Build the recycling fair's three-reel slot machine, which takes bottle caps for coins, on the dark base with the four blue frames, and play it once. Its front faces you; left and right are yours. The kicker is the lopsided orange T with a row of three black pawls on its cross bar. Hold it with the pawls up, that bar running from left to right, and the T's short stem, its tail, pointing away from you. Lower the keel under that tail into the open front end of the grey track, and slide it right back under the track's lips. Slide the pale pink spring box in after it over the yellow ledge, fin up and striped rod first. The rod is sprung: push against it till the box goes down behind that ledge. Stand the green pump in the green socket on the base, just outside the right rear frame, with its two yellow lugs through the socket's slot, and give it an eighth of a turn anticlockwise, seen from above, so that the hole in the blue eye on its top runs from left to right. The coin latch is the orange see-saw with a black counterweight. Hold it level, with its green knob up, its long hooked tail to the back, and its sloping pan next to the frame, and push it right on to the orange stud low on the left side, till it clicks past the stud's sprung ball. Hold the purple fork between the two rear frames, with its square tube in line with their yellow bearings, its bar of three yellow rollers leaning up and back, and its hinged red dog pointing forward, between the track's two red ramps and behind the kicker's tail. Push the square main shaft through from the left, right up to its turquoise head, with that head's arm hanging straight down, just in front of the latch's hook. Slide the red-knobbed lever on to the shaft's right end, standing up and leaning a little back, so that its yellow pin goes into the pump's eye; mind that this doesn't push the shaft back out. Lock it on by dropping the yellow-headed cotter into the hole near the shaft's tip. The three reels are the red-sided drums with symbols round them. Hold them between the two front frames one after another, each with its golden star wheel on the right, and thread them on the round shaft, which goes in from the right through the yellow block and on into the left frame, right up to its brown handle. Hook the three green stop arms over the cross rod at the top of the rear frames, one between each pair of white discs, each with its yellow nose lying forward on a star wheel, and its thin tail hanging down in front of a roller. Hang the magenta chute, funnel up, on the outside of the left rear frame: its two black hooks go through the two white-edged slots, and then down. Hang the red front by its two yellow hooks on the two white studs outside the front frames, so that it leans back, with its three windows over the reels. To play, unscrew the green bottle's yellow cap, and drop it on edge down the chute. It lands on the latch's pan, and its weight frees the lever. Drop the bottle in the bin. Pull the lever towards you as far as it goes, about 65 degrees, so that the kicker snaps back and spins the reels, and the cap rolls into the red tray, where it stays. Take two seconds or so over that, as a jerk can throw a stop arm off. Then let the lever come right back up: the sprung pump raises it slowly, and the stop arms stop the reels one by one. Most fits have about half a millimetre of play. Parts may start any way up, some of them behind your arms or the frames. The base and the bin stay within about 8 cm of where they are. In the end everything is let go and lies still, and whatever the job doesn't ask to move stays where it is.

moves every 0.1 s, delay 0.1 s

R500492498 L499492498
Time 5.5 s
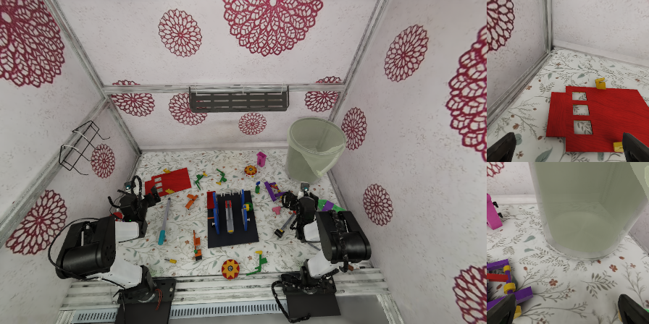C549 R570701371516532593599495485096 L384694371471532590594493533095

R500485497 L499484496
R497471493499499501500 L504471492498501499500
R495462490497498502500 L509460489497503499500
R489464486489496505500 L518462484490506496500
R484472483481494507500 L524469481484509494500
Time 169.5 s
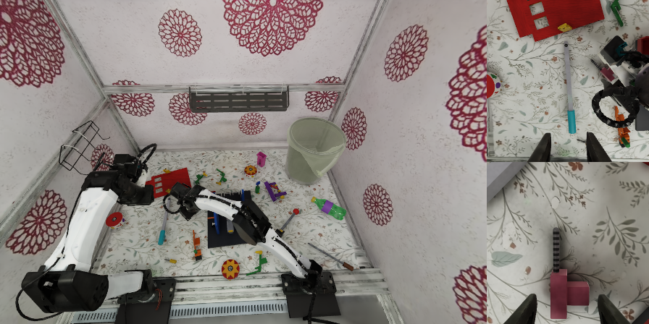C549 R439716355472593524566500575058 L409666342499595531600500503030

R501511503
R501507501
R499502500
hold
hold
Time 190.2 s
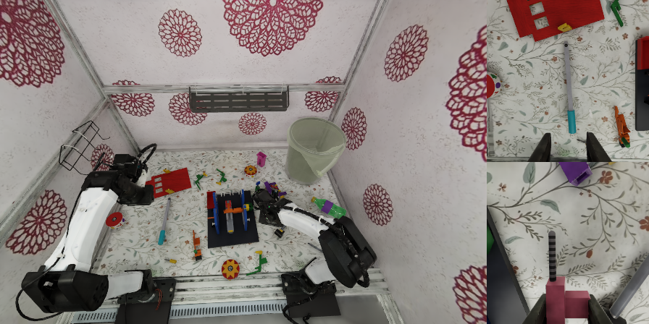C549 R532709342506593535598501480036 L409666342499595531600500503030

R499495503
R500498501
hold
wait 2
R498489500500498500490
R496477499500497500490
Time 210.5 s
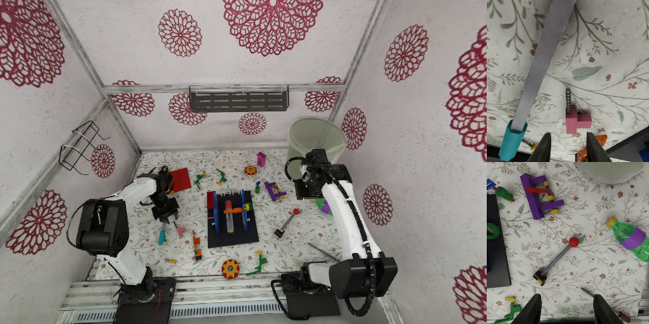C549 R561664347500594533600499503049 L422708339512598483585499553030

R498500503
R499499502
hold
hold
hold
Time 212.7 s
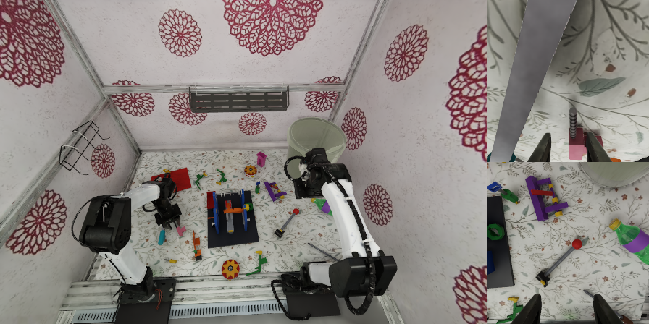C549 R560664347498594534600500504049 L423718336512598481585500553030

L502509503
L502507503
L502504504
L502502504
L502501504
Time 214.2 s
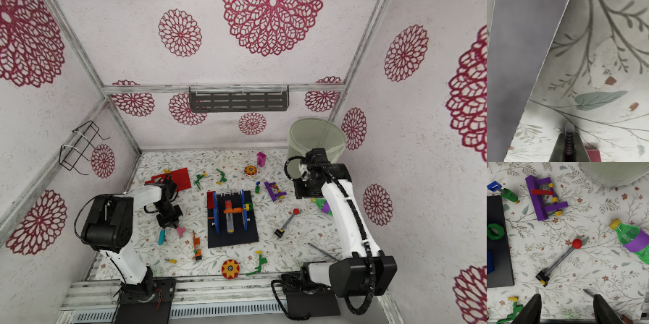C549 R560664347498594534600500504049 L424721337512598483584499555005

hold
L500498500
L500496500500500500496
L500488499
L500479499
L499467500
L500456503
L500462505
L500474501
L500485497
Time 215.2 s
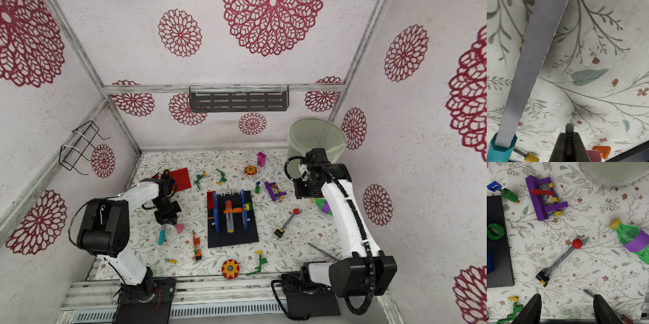C549 R560664347498594534600500504049 L424713337512598484584499555005

L500489498
L500489501
L500489502
L500490503
L501492503
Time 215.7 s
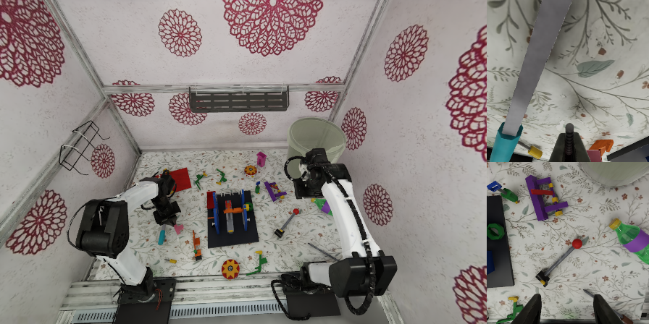C549 R560664347498594534600500504049 L423711336511598482584500555005

L500496502
hold
hold
hold
R488497500502498503500 L505493503502499496496
R476494500503497505500 L510485506504499493496
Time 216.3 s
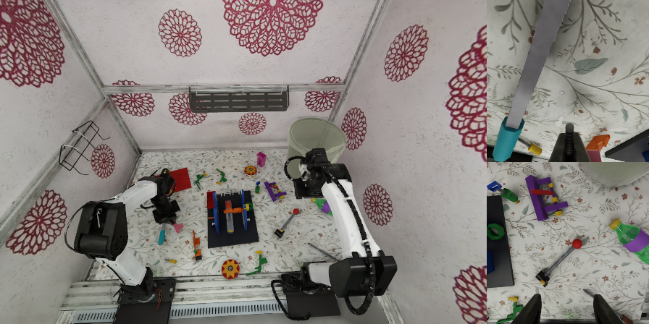C549 R560664347498594534600501504049 L424709337512598483584499555005

R463491500505495509494 L516477508506499489496
R453487500507495512494 L520471510508499487496
R451483500509495514500 L523470509508499485496
R464485502509498511500 L518479506505499489496
R464485503509498512495 L519479506505499488496
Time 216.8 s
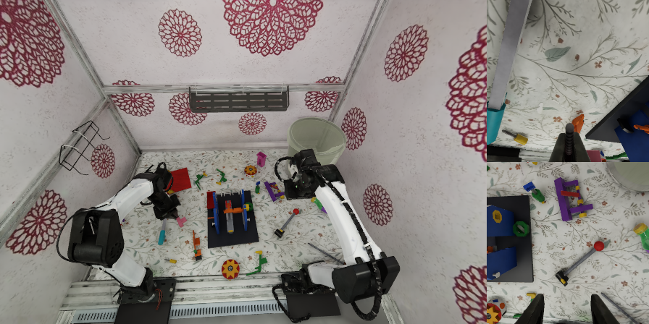C549 R547662346488593536599509511044 L429700340524597493582484555005

R460485504509498512495 L520478507505499487496
R452484504509496514500 L522472510507498485496
R462486504508497512500 L518476509506498488496
R463485504508498513500 L519475509507498488496
R460484504509497513500 L521475509506498487496
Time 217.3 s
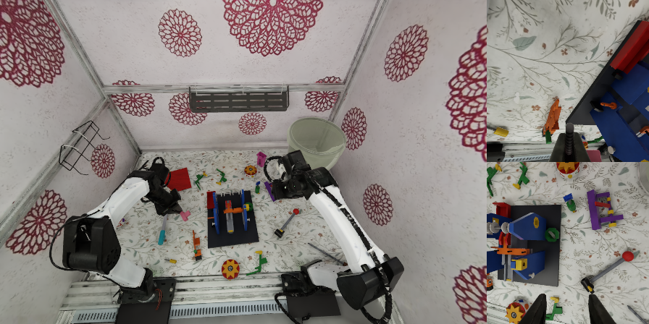C549 R534659345476588541597519516040 L435692343537593500578469554005

R451482503510495515500 L524471511507498485496
R462485503508497512500 L520476511507499487496
R463485504508497513492 L521474511507499487496
R460485504509497513492 L522472512508499486496
R452483503510496515500 L526467515510499484496
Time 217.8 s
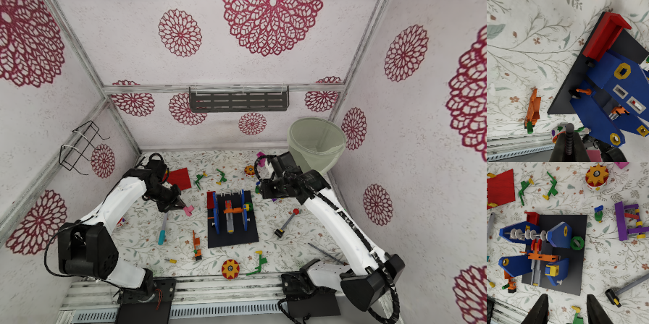C549 R519654345463581546593530523033 L441683345549587506572456554005

R462487503508497512500 L521472514509499486496
R463486505508498513500 L522471515510499485496
R460486506508497513500 L523469516511499485496
R452485506509496514500 L526464518512499483496
R462489506508497511500 L522469516511499486496
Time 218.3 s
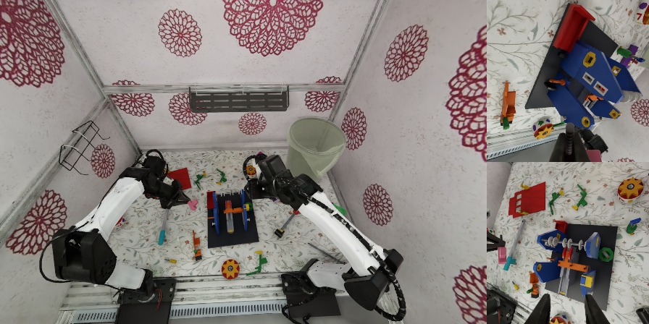C549 R503650343449572548586540532033 L447674347560579513564443551005

R462489507508498512500 L522467518512499485496
R460487507509498513500 L523466518512499484496
R454485506509497514500 L525462519513500483496
R462486506508497512500 L522466517512500485496
R468486508508498511500 L520467516512500486496
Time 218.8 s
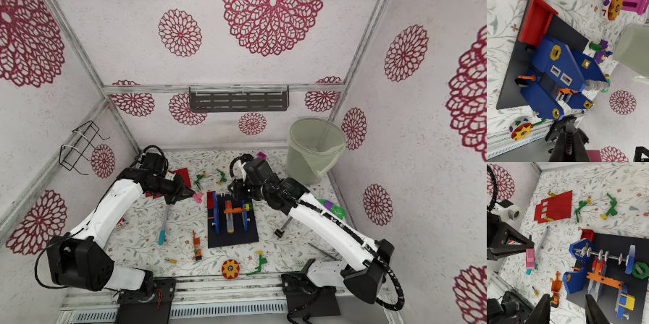C549 R491647343439563548580547538033 L453666350569570520555432548005

R472486507508499510500 L518469515511500487496
R471487505508499510500 L517470514511500488496
R474488504507499509500 L516473514511501489496
R479489505506499508500 L514475513511501490496
R482490505506500508500 L513477512510501491496
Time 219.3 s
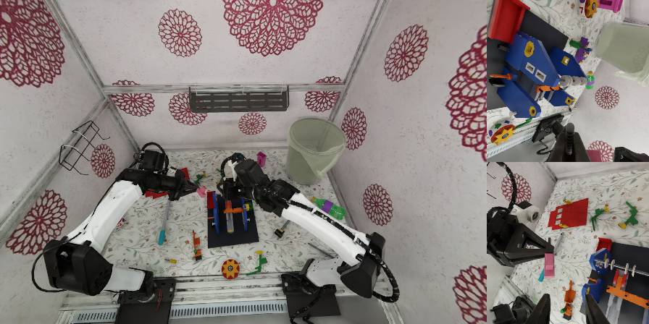C549 R481645343433556549574552543033 L457660353575562525547425545005

R483490504506499507500 L512478511510501491496
R484490503506499507500 L511479510509501492496
R484492503505499506500 L511480510510502492496
R485492503505499506500 L511481509509502492496
R487493503504500505500 L510482509509502493496
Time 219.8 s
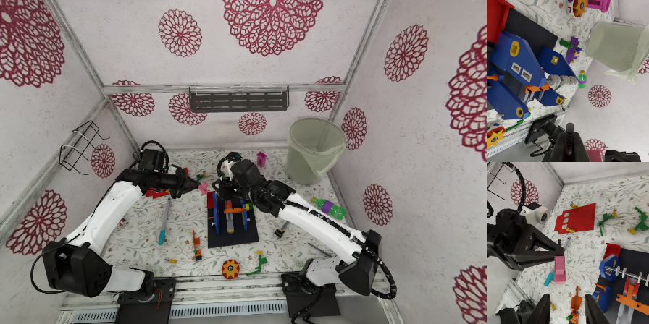C549 R478644343430552549572553545033 L459657354577558527544422544005

R490493503504500505500 L508484508508502494496
R492492503504500505500 L507486507508502495496
R493491503504500505500 L507486507508502495496
R494492503504500504500 L506487507508502495496
R494493502504500504500 L506487507508502495496
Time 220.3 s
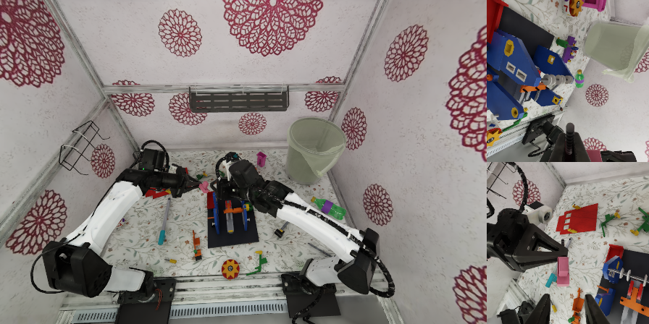C549 R476643343430551549571554545033 L460656354578556527542420544005

R494494502504500504500 L506488506508502496496
R496497501503500503500 L504491505506501497496
R498498501 L503495504504501499496
R500498501 L501499502
R500498500
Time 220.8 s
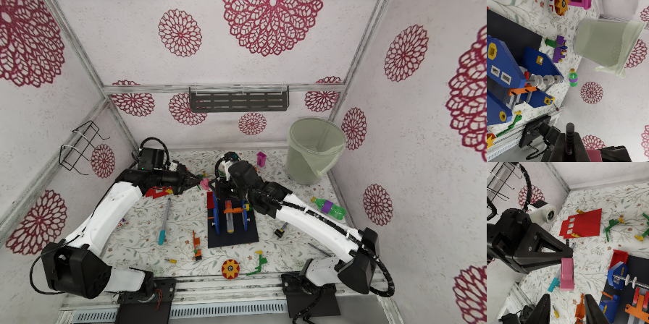C549 R475642344428547551569555547033 L461653356580551530540416538005

L499502501
L499502500
L499502500
L499502500
L499502500
L499502500
L499502500
L499502500
L500502500
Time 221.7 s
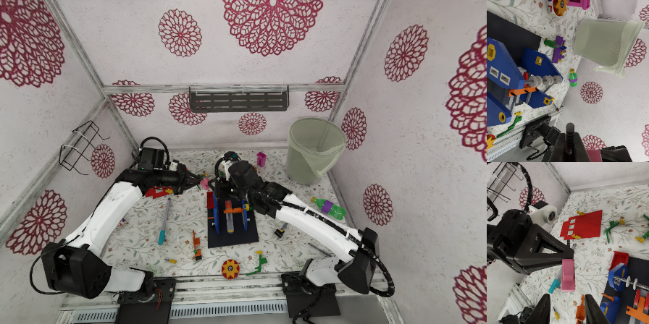C549 R474642344428547551569555547033 L461652356581551530540416537005

L500502500
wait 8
R497503502
R494505505499500498500
R489509509
R485512512
R483510514501500498500
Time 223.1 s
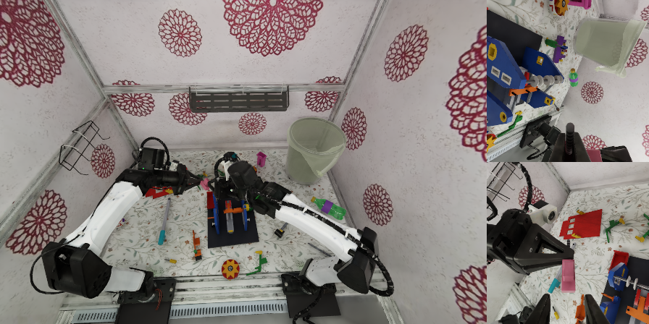C549 R474644344428548550570555547033 L461653356580552529540416537005

R486502512
R487494512504500502500
R487490512504500503500
R486491512504499503500
R486493513504499502500
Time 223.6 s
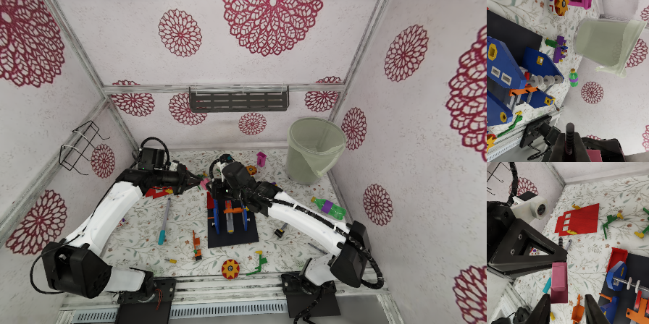C549 R471649346430551550571553545033 L461653356580552529540416537005

R486494512504499502500
R485494512504499502500
R488493510504500502500
R490492509504500502500
R492490508504500502500
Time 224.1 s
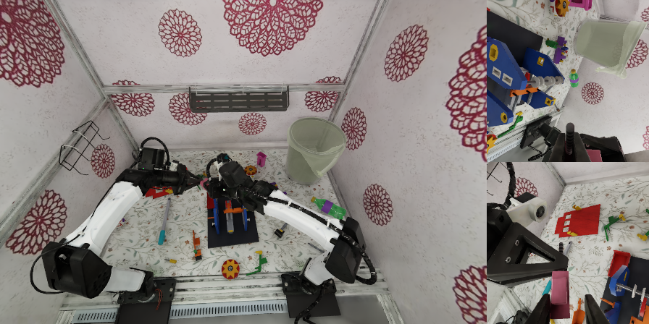C549 R469650348430551550571553545033 L461653356580552530540417537005

R492490508504500502500
R492490508503499502500
R492490507503499502500
R493492506503499502500
R497496504
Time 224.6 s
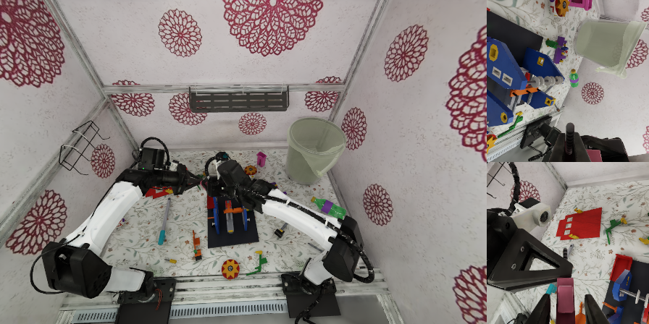C549 R467648349429550550571553546033 L461653356580552530540417537005

R499499502
hold
hold
hold
hold
